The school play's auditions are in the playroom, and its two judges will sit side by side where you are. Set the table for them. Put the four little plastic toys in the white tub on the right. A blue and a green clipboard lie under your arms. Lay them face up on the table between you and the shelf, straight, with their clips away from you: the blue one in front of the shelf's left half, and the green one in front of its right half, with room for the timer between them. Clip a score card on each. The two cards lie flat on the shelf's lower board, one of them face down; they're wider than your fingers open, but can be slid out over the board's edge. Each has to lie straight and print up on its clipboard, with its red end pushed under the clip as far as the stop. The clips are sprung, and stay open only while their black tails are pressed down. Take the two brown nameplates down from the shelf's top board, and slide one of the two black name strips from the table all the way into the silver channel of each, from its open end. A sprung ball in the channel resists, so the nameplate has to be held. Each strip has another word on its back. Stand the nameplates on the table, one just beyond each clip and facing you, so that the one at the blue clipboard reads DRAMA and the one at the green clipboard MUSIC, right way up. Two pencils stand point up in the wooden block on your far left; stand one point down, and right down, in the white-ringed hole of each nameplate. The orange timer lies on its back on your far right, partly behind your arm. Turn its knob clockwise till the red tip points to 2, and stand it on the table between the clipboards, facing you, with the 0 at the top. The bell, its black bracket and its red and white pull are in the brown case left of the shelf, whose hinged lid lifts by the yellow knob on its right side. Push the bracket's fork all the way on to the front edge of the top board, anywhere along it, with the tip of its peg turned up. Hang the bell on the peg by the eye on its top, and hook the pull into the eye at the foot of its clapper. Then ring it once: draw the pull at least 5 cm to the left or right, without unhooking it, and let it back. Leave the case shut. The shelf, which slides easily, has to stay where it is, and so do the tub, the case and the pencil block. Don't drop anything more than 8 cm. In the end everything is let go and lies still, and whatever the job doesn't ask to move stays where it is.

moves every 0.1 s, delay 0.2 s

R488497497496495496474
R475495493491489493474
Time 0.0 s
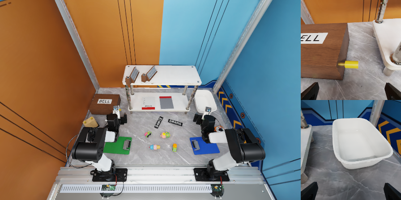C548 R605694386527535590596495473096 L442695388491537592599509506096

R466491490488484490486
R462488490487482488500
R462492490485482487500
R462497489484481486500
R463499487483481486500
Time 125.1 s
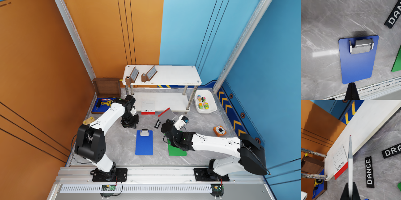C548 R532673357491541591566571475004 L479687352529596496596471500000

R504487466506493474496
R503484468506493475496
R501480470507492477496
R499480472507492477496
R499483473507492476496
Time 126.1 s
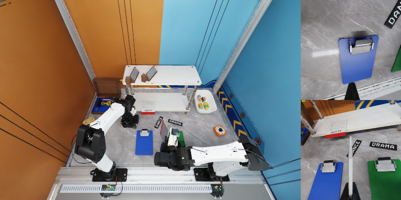C548 R526674329487547588599515506004 L479687352529596496596471500000

R492487481508490477496
R491488482508489476496
R489489483507488476496
R488491484507487476496
R487493485506487476496
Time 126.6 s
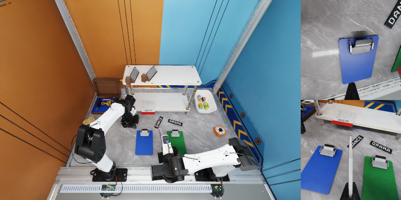C548 R522675320487548587597487522004 L479687352529596496596471500000

R485495485506487475496
R484497486505486475496
R483498487504486475496
R483499489504486474496
R481499491504486474496
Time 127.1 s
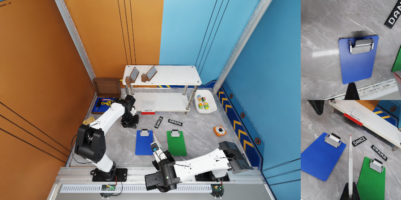C548 R516676314488550586583458536004 L479687352529596496596471500000

R481501492504485474496
R481502494503485474496
R479502495503485474496
R477502497503485475496
R477503500504485475496
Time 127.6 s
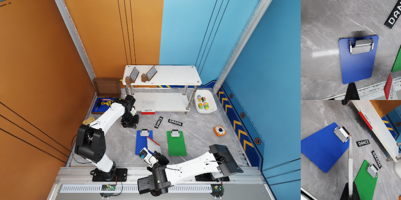C548 R510679311489552584562437547004 L479687352529596496596471500000

R477504504504485474496
R475504506503485475496
R474505511503485475496
R473505513503485476496
R476508515503487479496 L511510503
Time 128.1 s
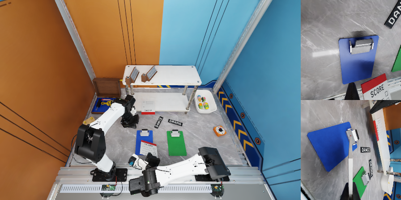C548 R501684310491555583529422555004 L479687352529596496596471500000

R479510516503489484496 L522518506
R483509515503491488496 L526522507
R487507513502494493496 L526524507
R490506510502496497496 L521521507
R493506509502498499496 L516520506
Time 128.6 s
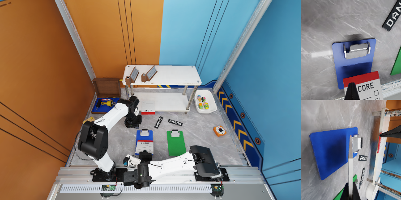C548 R495689316494556582502418557004 L484691354529596495596471499000

R495506508503499500496 L513518503
R497506507 L511516501
R497506506 L509514499
R498505506 L507514498
R498504506 L506514498
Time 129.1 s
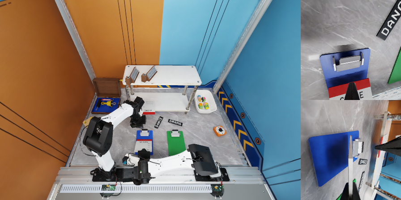C548 R494691318493557582499418557004 L490696357529596497596471500000

R499504506 L506514497
R499504506 L506514497
R499503505 L504511496
R498501504 L502509495
R498500504 L500507495
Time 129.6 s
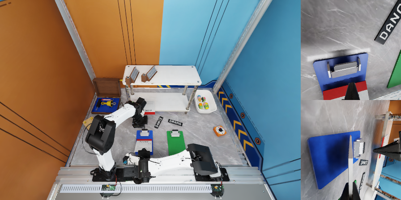C548 R494693320493557582498418557004 L493699359529596497596471500000

R499500503 L500507494
R499499503 L500507494
R499497503 L500507494
R500496503 L499506494
R499496503 L499505496
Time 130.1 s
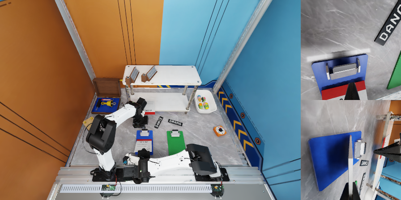C548 R493694320493557582498418557004 L494699358529596497596471500000

R499497502 L499503498
R500498501
hold
hold
hold
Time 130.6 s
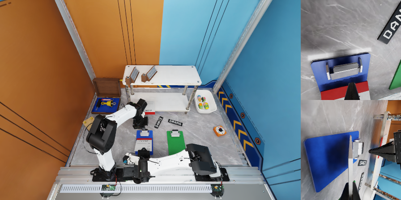C548 R493693321493555583498416555004 L493700357528596496596472500000

hold
L500504501
L501509502
R500502502 L501513502
R501504505500500502496 L501515503
R502506508 L501514504
R503506510501499501496 L502512506
R501501507 L501508505
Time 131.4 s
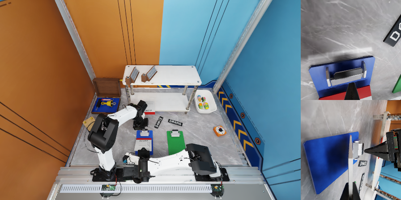C548 R493694321493555583500416555004 L493705357527596495596473501000

R499499505 L501506506
R500499505500499502496 L500508505
R501499505 L500509505
R502499503 L499512504
R501498501 L499514503
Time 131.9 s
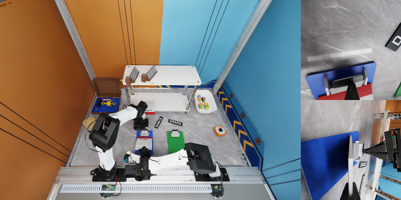C548 R494697324492552585501415552004 L494707358528596496596472500000

R501497500497499501496 L498514502
R501497500497499501496 L498512501
R501497499497499501496 L497510500
R501497499497499501496 L497510499
R501497498497499501496 L497509499
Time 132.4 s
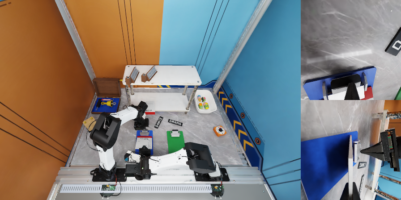C548 R494697325492551586501414551004 L495709360529596497596471500000

R500498498 L497509499
R499499498 L497509499
L497509499
L497509499
L497509499
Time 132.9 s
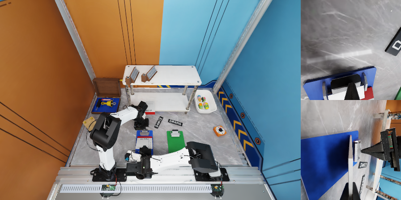C548 R495697325491553584501415553004 L495709360529596497596471500000

R499500499500500501540 L497510499
R499500499500500501540 L497509499
R499500500500500500540 L497509499
R500499500501500500528 L497510499
R500499500501500500521 L497510499
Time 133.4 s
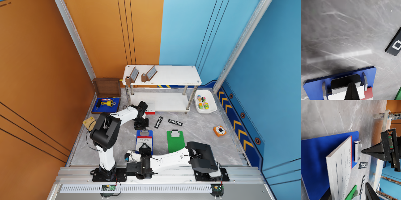C548 R494697325491553584502416554045 L495709360529596497596471500000

R500499500501500500507 L497509499
L497509499
L497509499
L497509499
L497510499
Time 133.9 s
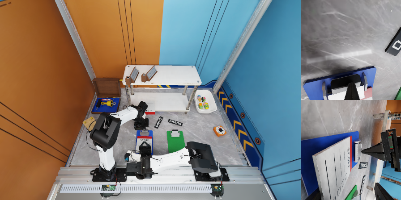C548 R494697325491553584502416554069 L495709360529596497596471500000

L497509499
R500504502493500499500 L497509499
R500508503486500499500 L497510499
R500511503479499498500 L497509499
R499511503475499498500 L497509499
R497511500473498497500 L497510499
R495512496472498497500 L497510499
R496514494471498496500 L497509499
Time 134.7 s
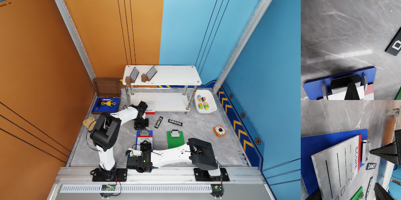C548 R495700328494569572501428569069 L495709360529596497596471500000

R497516493471499496500 L497509499
R498519492472499495500 L497509499
R500523490474498494500 L497509499
R501525489477498493500 L497510499
R501526488478497493500 L497509499
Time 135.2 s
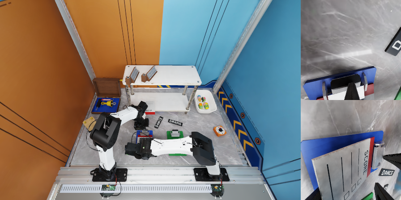C548 R494701329495586552503448586069 L495709360529596497596471500000

R501525488478497494500 L497510499
R501523488478497495500 L497509499
R501519489483498496500 L497509499
R500516490488498497500 L497509499
R499514491492498497500 L497509499
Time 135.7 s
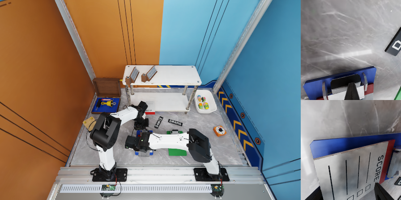C548 R494706327497595531502469595069 L495709360529596497596471500000

R499513493494498497500 L497510499
R499512494495498497500 L497510499
R499512495495498497500 L497510499
R500510496496498497500 L497509499
R500506497497499498500 L497509499
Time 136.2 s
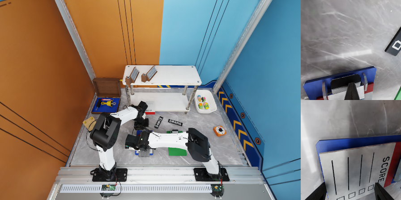C548 R494708326498596526500474596069 L495709360529596497596471500000

R501502498 L497510499
L497509499
L497509499
L497509499
L497509499
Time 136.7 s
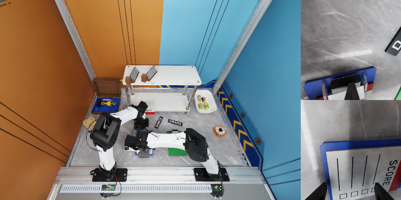C548 R494709325499597524499476597069 L495709360529596497596471500000

L497509499
R499501501 L497510499
L497510499
R498502501 L497509499
R498502501 L497509499
R499502503 L497510499
R499501505 L497509499
R499501507 L497509499
R499501508 L497509499
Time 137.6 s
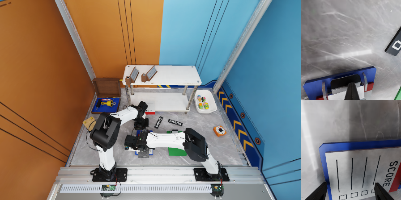C548 R494710326500597524499476597069 L495709360529596497596471500000

R499501508 L497510499
R500501508 L497509499
R500501507 L497509499
R500501504 L497510499
R500501504 L497510499
